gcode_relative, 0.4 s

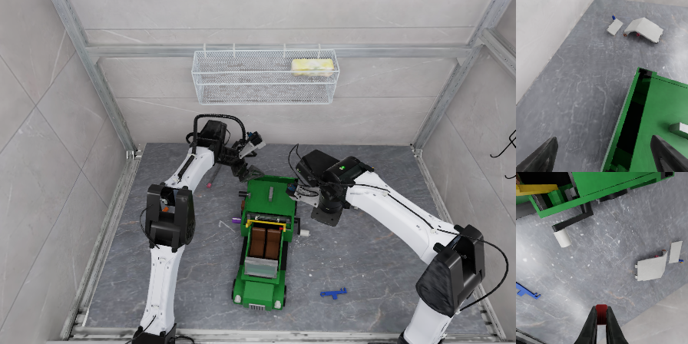R 326 -123 191, 30 -13 -95, 85 -40 33, 9. L 544 70 136, 23 -78 -58, -96 -28 -1, 89. Camera -111 65 899, 63 0 -78, 0 -100 0

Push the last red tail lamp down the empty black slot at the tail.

T1 G91 G1 X32.2 Y9.8 Z14.2 A8.7 B-6.8 C-10.7 S0.0
T2 G91 G1 X0.1 Y0.4 Z-0.1 A0.0 B0.0 C0.0 S90.2
